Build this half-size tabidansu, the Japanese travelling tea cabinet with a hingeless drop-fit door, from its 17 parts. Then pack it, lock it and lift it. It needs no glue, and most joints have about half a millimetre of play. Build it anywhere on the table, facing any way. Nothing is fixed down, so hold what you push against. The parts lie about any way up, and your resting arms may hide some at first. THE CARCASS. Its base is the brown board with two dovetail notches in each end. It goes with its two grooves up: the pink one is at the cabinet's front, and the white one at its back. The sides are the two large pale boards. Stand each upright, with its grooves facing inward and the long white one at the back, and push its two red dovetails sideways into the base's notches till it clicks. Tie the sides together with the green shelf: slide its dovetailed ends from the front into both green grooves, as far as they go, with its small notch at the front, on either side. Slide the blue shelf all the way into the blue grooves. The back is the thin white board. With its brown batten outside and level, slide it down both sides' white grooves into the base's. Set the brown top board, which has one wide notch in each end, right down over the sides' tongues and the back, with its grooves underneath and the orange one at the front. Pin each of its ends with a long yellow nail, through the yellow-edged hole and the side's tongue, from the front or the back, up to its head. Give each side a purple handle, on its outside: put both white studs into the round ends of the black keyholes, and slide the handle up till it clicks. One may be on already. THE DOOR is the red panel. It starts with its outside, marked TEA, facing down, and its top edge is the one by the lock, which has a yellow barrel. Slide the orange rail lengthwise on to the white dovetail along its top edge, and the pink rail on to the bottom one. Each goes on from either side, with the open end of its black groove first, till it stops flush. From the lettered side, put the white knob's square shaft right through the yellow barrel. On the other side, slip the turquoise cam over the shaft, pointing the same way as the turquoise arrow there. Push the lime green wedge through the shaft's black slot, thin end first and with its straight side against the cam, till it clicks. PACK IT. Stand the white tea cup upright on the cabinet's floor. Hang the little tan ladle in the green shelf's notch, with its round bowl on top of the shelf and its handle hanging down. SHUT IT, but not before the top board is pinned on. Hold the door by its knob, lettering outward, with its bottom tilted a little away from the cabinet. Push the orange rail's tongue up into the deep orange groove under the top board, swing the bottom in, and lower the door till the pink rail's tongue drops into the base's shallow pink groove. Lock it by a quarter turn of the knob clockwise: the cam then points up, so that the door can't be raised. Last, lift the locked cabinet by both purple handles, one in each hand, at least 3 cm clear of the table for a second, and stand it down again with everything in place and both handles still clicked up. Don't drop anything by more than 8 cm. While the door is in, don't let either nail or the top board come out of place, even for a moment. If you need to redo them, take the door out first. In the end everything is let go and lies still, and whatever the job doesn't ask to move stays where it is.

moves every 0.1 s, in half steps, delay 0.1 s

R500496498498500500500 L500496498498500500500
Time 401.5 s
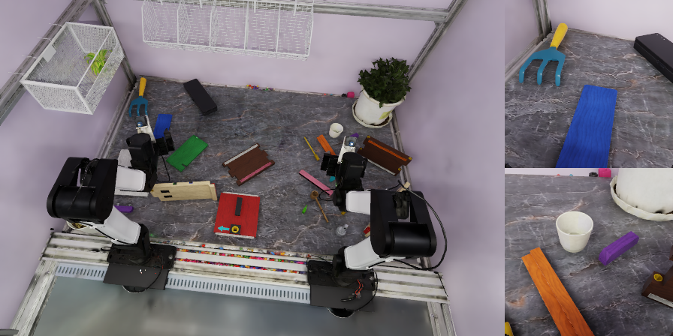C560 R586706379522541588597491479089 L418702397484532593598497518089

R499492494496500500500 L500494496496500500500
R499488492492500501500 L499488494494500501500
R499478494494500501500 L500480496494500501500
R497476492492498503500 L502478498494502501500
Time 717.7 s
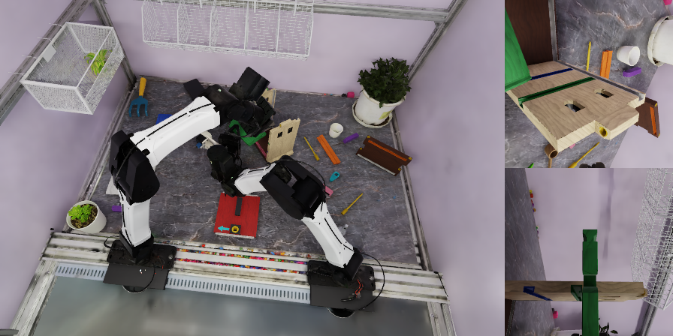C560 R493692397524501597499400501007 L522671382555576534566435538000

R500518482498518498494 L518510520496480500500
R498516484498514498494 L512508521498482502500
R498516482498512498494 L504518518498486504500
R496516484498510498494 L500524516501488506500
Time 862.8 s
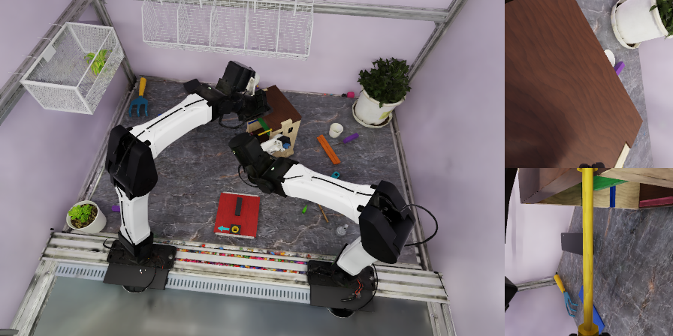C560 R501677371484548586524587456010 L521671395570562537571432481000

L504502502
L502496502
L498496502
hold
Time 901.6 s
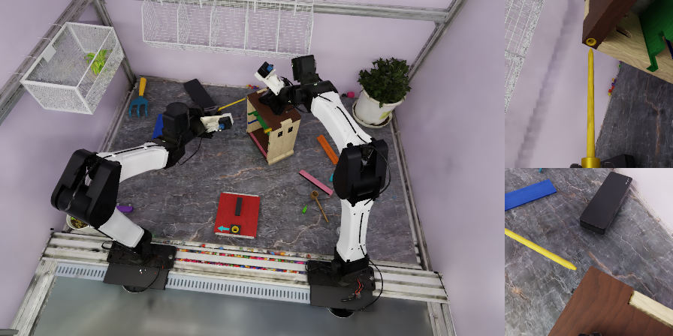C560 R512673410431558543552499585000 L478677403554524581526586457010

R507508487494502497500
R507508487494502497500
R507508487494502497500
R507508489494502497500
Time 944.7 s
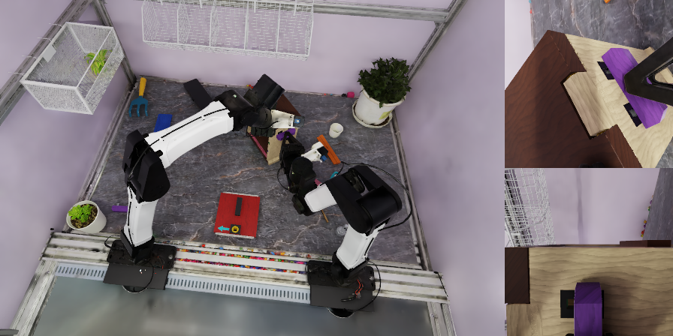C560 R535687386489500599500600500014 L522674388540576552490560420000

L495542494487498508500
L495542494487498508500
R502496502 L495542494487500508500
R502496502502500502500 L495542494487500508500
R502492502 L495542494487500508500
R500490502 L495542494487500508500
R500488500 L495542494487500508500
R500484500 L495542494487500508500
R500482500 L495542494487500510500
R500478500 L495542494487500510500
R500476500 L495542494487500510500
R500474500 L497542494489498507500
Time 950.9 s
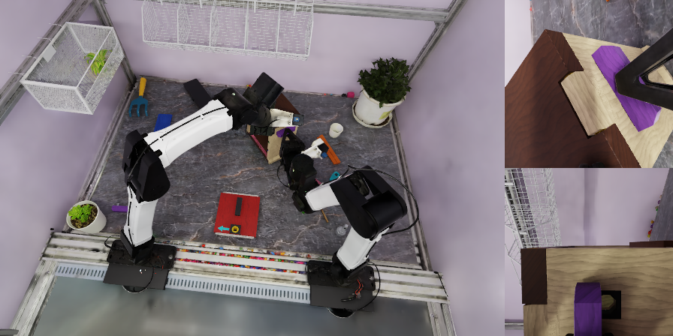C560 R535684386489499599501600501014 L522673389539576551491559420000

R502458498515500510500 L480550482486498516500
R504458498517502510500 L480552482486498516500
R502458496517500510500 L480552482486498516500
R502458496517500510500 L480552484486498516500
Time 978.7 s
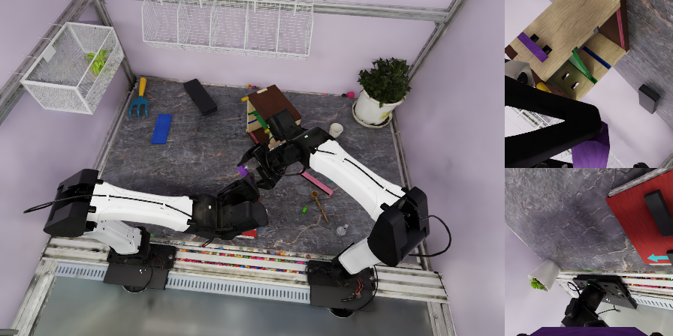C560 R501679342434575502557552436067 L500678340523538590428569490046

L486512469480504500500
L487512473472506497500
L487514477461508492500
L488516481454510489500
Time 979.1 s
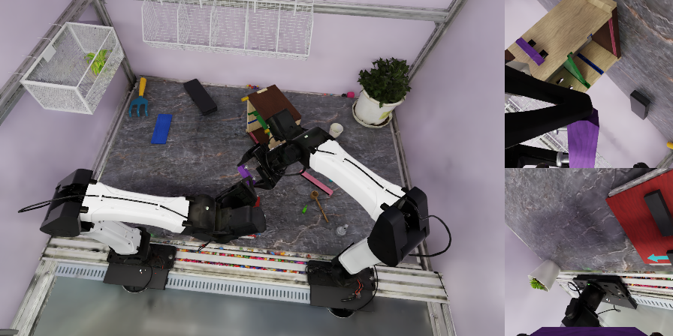C560 R501679342434575502557552436067 L499678336526544586430570485046

L486518483450510487487
L485520488446510488487
L486518485444512486493
L488516481444514486500
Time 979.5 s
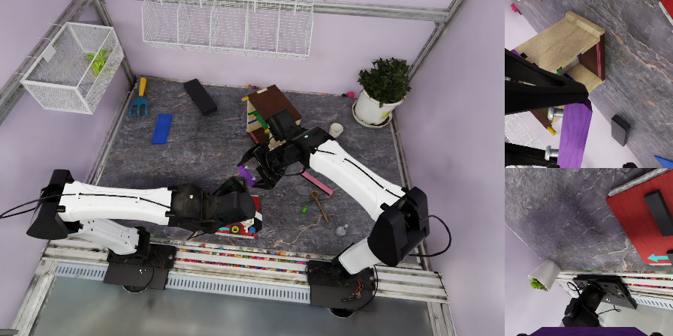C560 R501679342434575502557552436067 L496677335533559574436571472034

L490514479444514484500
L493512477444516484500
L493512475444516482500
L493510473444518482500
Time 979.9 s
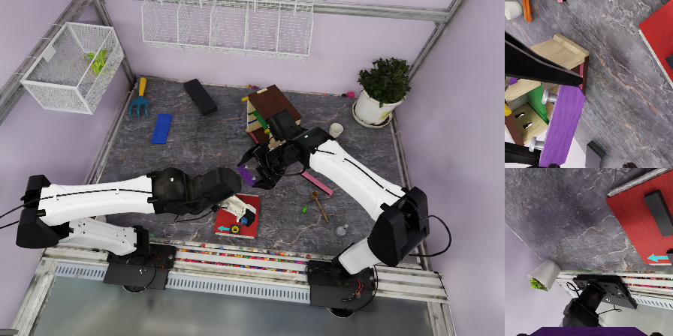C560 R501679342434575502557552436067 L493676336541571558443569456034

L495508470443520480500
L496504468443520480500
L498500468443522478500
L498498466443524478500
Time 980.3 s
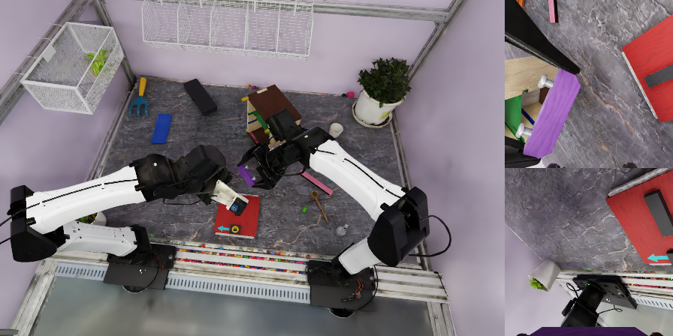C560 R501679342434575502557552436067 L490676336550577539449562441034

L496496466443524476500
L496494462445524474500
L496492462445524474500
L498488462445524472500
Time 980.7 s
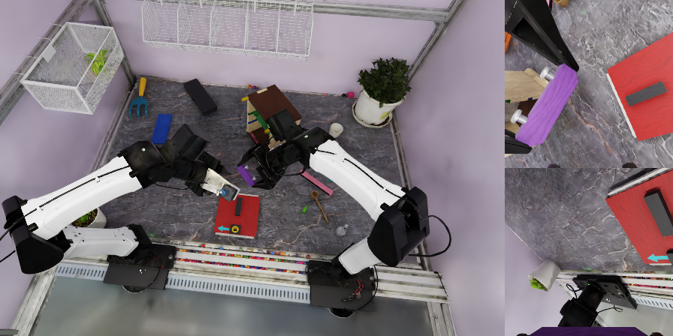C560 R501679342434575502557552436067 L487675336560578519455552428034

L498484464445524472500
L498488466443524472500
L496486468442522470500
L495482470442520468500
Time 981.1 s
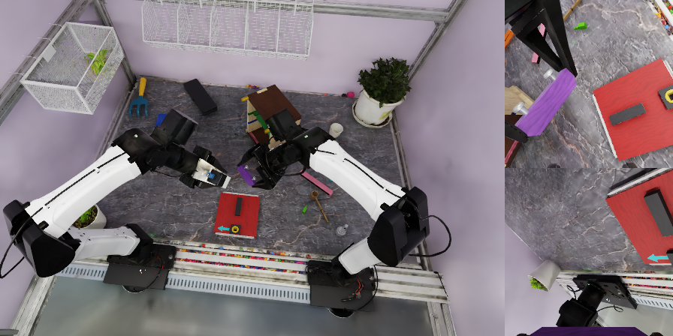C560 R501679342434575502557552436067 L485672336569572499458539418034

L495476472444518464500
L495472474443518462500
R496496502510502501490 L493470477443516462500
R491490507520506500490 L494468479443514462500
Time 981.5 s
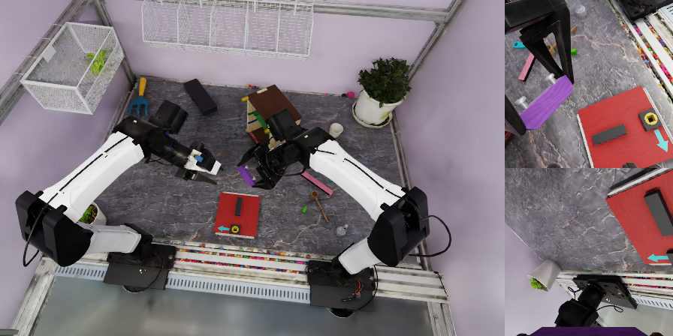C560 R501679342434575502557552437067 L482670336577561482460525412034

R487484510532510498490 L492472485448510466500
R487474513542514499490 L493476491450508467500
R485462512552516500490 L494482499457504475500
R483456512557516502490 L494488503459502478500
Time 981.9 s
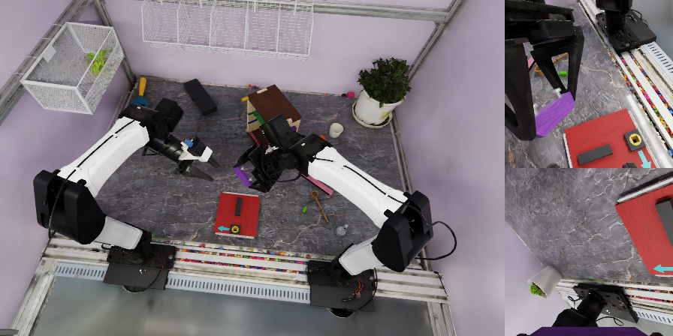C560 R498679341436576512558558443067 L481669338583547469460511409034

R483456506559514501490 L498488496470502483500
R484456502559512501490 L501486492478502484500
R493464509544512501490 L503484488484500486500
R495468507536510502490 L503484492485498488500
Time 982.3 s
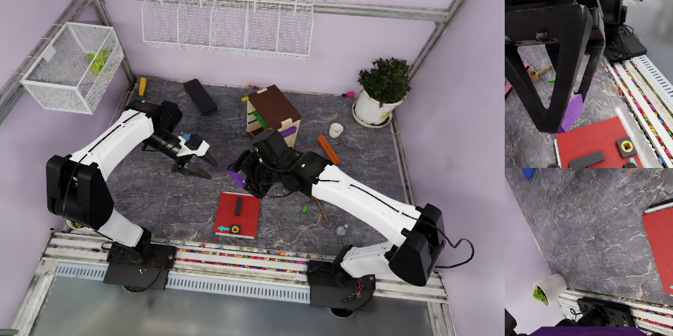C560 R494675338436571530559570459067 L480669339584542464459504409034

R497474506532508502490 L503486494485498490500
R495480494528504501490 L503488494485498490500
R500480496525504503490 L504490496487498491500
R502478500521504504490 L504494498489498493500
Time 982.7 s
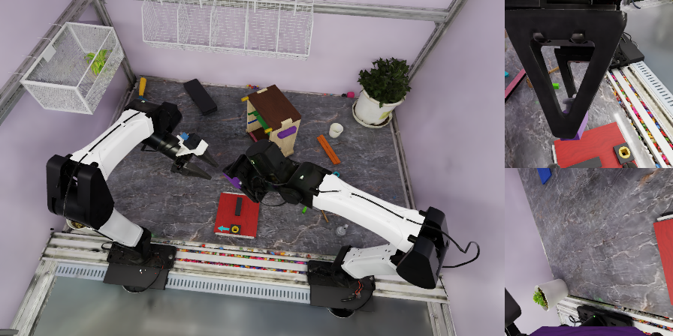C560 R492673336437568538559574467067 L480668338585538463459503409034

R504482500517504504490 L502498498494498497500
R502484496514502502490
R499486492514502502490 L500504498
R499488492514500502490 L500506498
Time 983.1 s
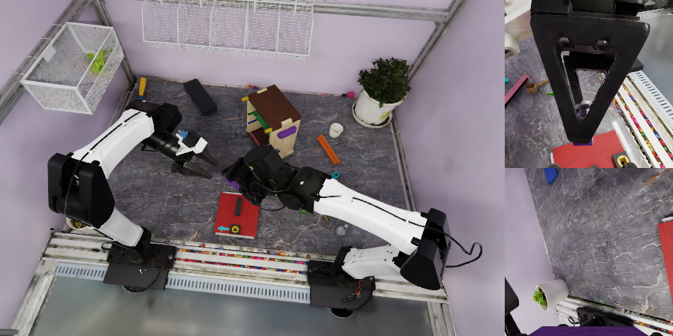C560 R491673334437566541559575470067 L480667338586535463460501408034

R504488496512502503490 L500506498
R506486503510502503490 L500506500
R507484505511504505490 L500504500
R507484507511504505490
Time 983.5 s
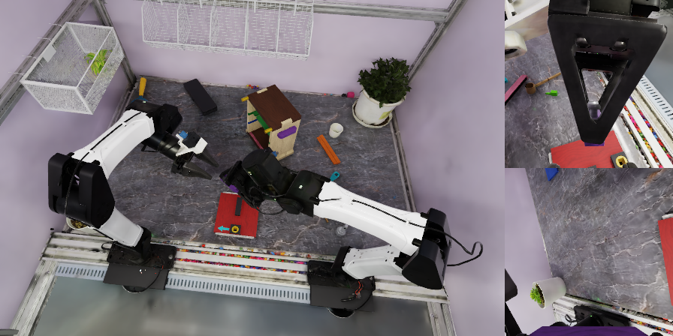C560 R490673333437566542560575472067 L480667338586534462460500408034

R507484507511504505490
R507484505509504505490
R505486506506502503490
R502490504
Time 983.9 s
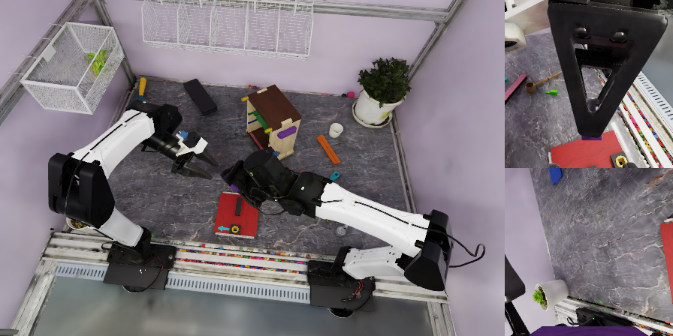C560 R491672333437564544559576474067 L480667338586534463460500408034

hold
hold
hold
L508504495
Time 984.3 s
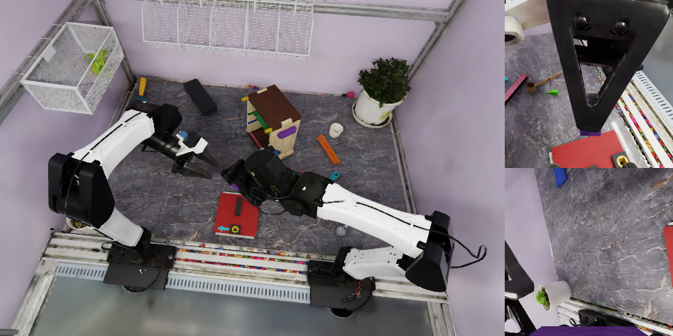C560 R491671333437563545559577475067 L480667338586534463460500408034

L517508492502502500500
L525510489
L531508488
L533506490
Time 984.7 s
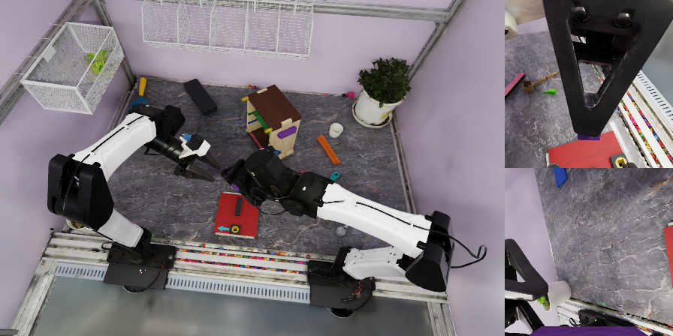C560 R491671333437563545559577475067 L482670337586535462460499408034

L533506492
L532504496
L528502499
L526500501
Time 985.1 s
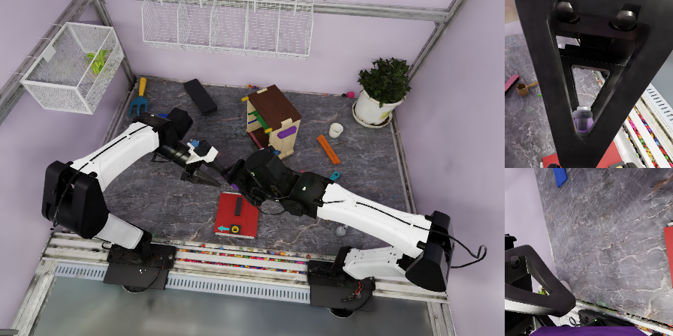C560 R491671333437563545559577475067 L486672334585535462459499409034

L518498502
L518498502
L518498500
L520500496
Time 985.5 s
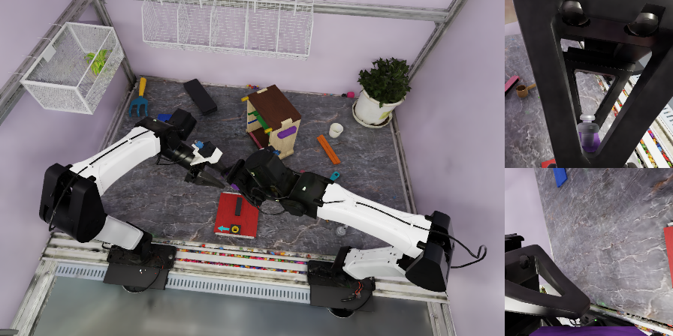C560 R491671333437563545559577475067 L489673333586535462460498408034

L518498498506502497500
L514496500506502497500
L508496503506500497500
L506498503506500497500
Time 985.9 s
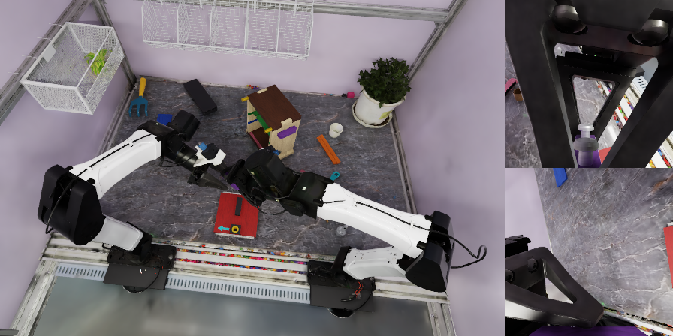C560 R491671333437563545559577475067 L491673332586534461460498408034

L504498504506500499500
L504496502506502499500
L504496502506502499500
L502496502
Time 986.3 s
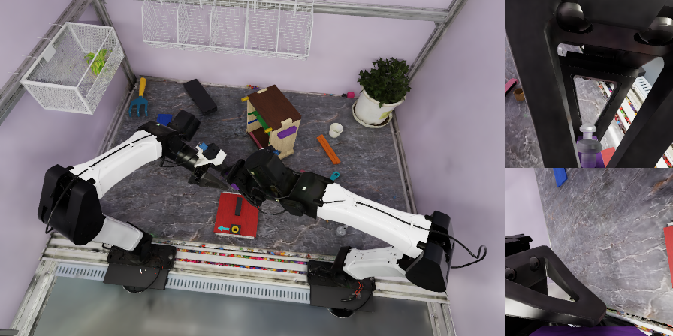C560 R491671333437563545559577475067 L491673333586534461460498408034

L502496504
L502494504
L502494504
L502494504
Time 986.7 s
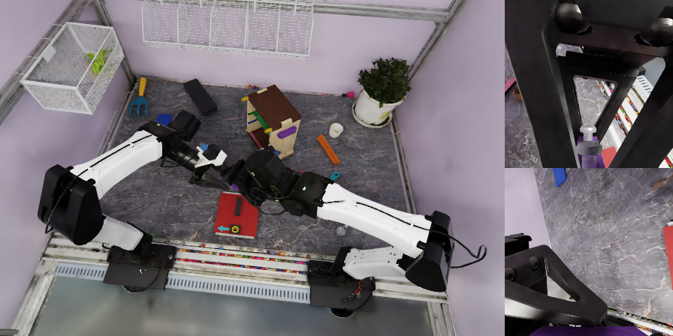C560 R491671333437563545559577475067 L491673333585535462460498409034

L500496502
hold
hold
L500500500500500500466
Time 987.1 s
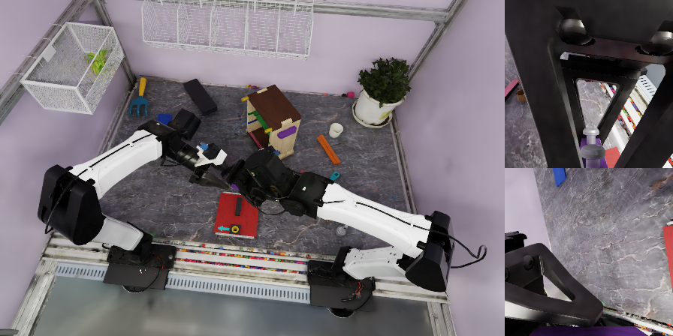C560 R491671333437563545559577475067 L491673333586535462459500409034

L500500500500500500466
L500500500500500500486
L500500500500500498487
L500500500500500498487
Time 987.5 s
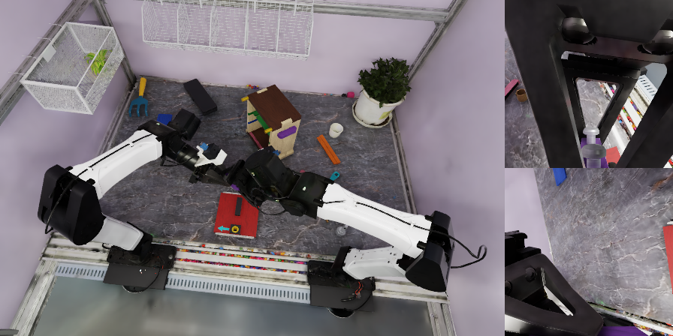C560 R491671333437563545559577475067 L491673333585535462459500409014

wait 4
R498500500500502500523
R498500500500502500523
R500500502500502502520
R496498502
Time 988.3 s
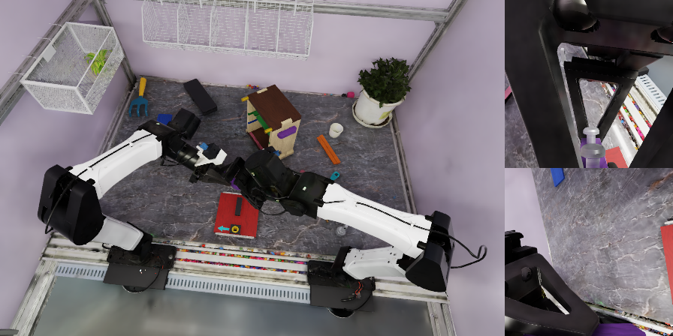C560 R492671333437564545559576474088 L492673333586535462460501409013

L498502496
L497502494
L497500494
L500500496
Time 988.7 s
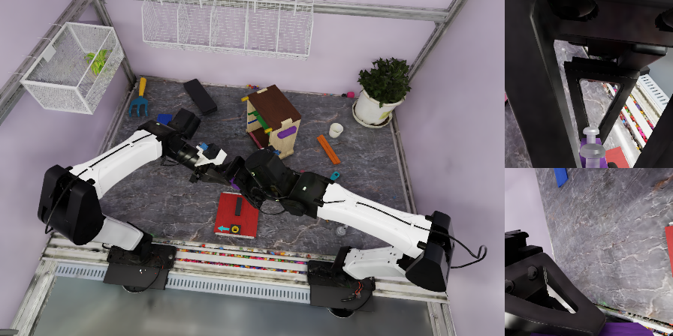C560 R491671333436563545558577475088 L492673333586535463460502409013

R502506500
R502506498
R502508498
R502508498
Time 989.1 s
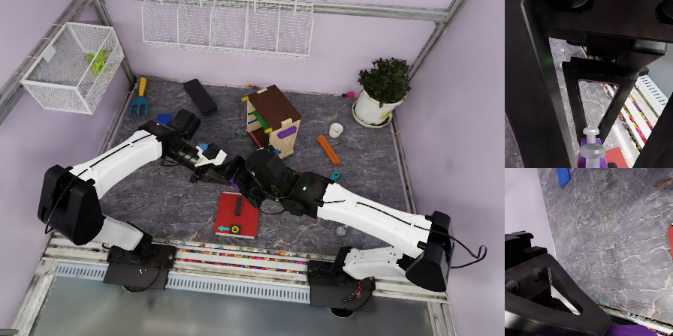C560 R491670334436562545557578475088 L492673333586535462459501409013

R502506498
R502504500
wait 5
R509500495500500496500
R519498490497500494500
R528498485497500490500
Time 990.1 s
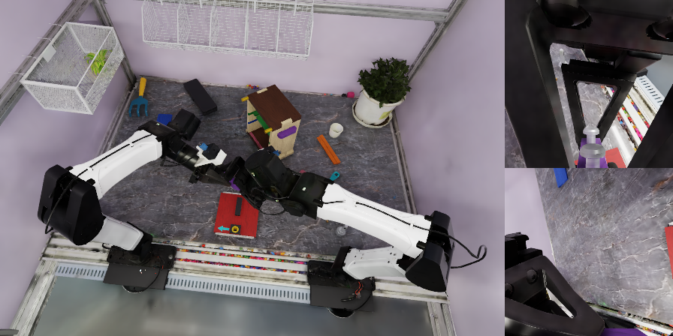C560 R491671333437563545558577474088 L491673333586535462459500409013

R536498480499500488500
R544494477500496486500
R549492474502492482500
R556494482505486475500
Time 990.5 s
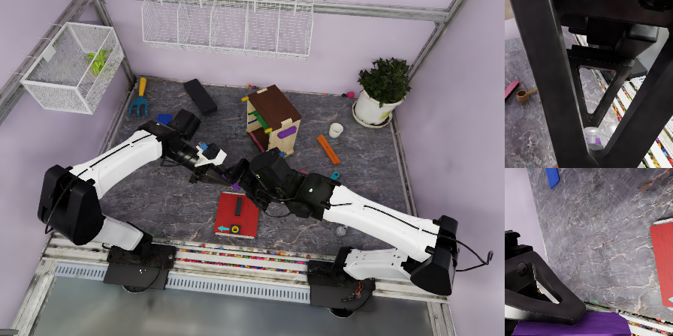C560 R496671331439565545561575474088 L491673333586535462459500409013

R561498489509484469500
R559496505512480464500 L489504505512500497490
R556494516516478464500 L479508512521502492490
R553490528518476460460 L475512531535504486490
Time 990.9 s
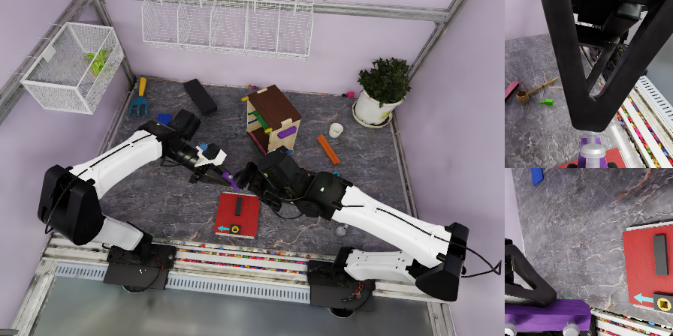C560 R503671330445571544572567482088 L491673333586535462459502409013

R550492533519472458460 L473516547544504481490
R549492543521470453460 L473520565550504478490
R548500549523470451460 L475520579554502476490
R544502551521472451460 L478516589554500476490
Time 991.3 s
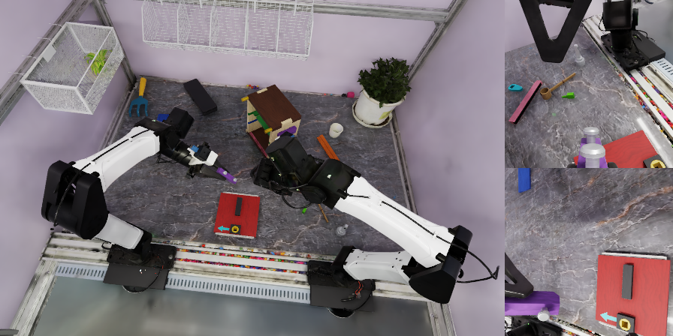C560 R511669337454575547584553497030 L487675340588534468460521411013

R538498552521472453480 L480514591554500478490
R529496543516478462500 L486508576546502481490
R525494539514480466500 L489504580542500481490
R522494538513482468500 L492502585536496480490
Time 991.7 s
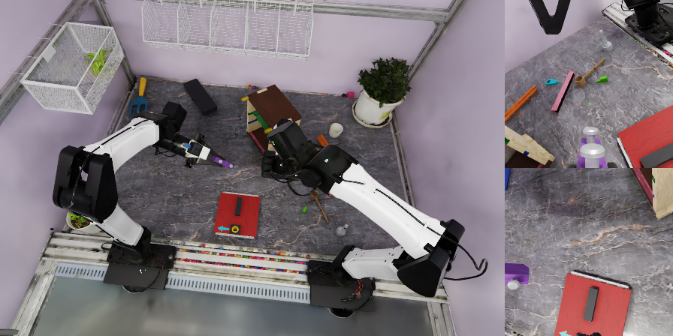C560 R515668345464579550593536511000 L484678353592532476463542417013

R521494544513484468500 L493504597534494480490
R518494536509486475500 L493504581528494483490
R517494540511486475500 L495504583526494483490
R515492545511486475500 L496502587524494483490
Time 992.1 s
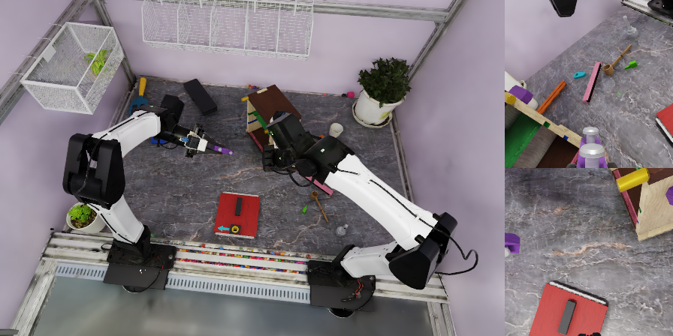C560 R518668351470580553595522520000 L484679365595527482470555423013

R514490553515486472500 L495504601526492483490
R511492541512488479500 L495504581521494486490
R511490547513488476500 L497506579525494487490
R510486557515486476500 L498506587531496486490
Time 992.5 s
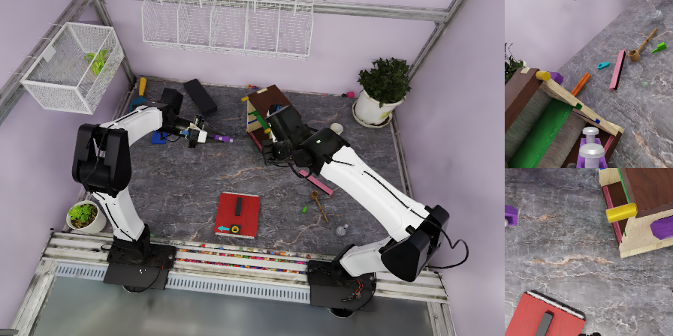C560 R519668357476580555596510528000 L484681377597522487476565428013

R507482566517486476500 L499508595533496486490
R509484578519484470500 L497512601539496486490
R507484584522480465500 L499512601545498485490
R504484570519484472500 L499506579539498488490
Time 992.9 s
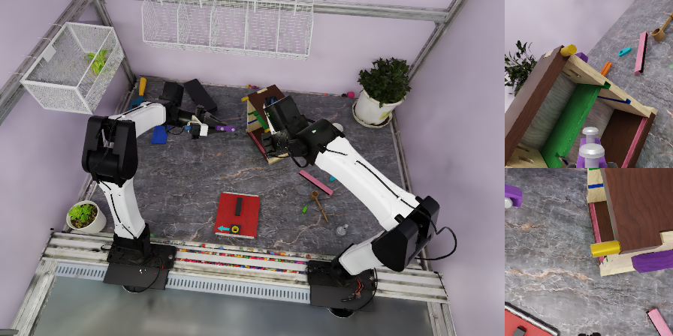C560 R520667366482578560594495535000 L485682389598517491481576438013

R505486576519482470500 L499506579541498489490
R505484584520480466500 L499506581545498489490
R504484570517486474500 L498504569535498492490
R505490576519486470500 L496510571537498492490
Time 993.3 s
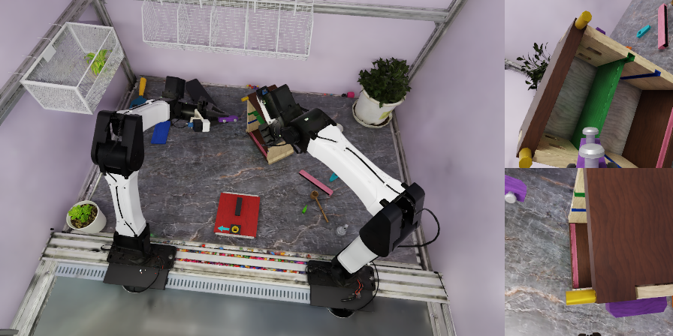C560 R521666377488575565588478542000 L486683400599513493485587454013

R501488580518482466500 L498508575539498490490
R500486572517486474500 L497506567535498492490
R501488578517486472500 L498510575535496492490
R501490580517484470500 L500508587537494490490
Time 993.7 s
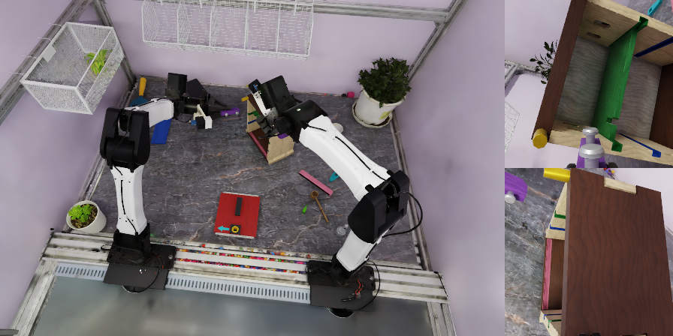C560 R521666387494572569580462547000 L487684408599510494489594468013

R497486579515486472500 L499506585535494490490
R499492579515486474500 L502512588529492493490
R498494573513488474500 L502512592527488493490
R497492577515486472500 L506510604527486491490
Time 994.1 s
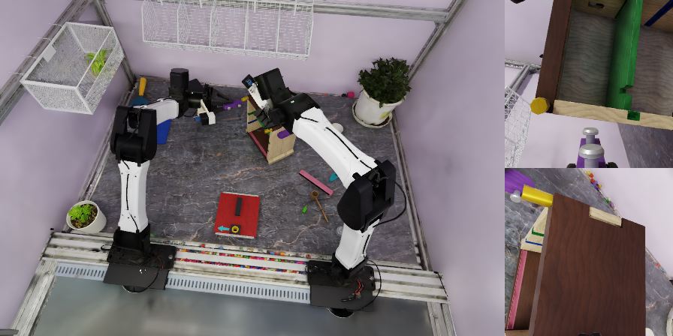C560 R520665397498568573570448550000 L489686419600506496494598482013

R497492565512490479500 L501512584519486494490
R495498567512490479500 L515514581517486494490
R494500571510490479500 L527510581517486494490
R492500575510490479500 L536508587519484492490
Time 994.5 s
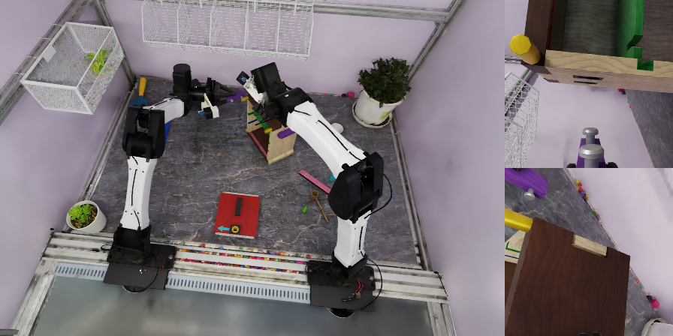C560 R519665406501564577560438551000 L491687431600502497498600492013

R490504572508492485500 L555512556511484495490
R491506559507492489500 L569514524504486498490
R490504551505494493500 L573506508502488500490
R492514539 L561496505506488499490
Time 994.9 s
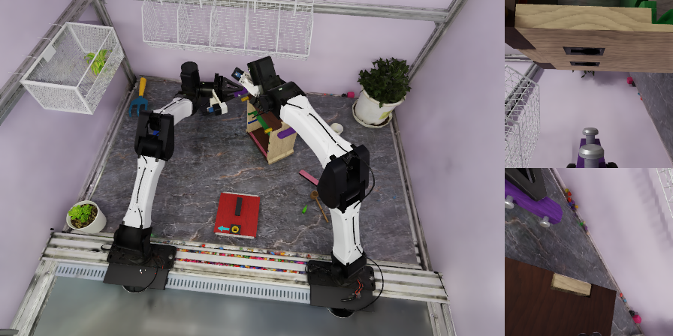C560 R517666415502561579552432551000 L499688436600500498500600497013

R495524529 L543494507508488499490
R498532518498500500500 L527496511508486499490
R500534516 L518496514508486499490
R502530514 L509496511506488499490
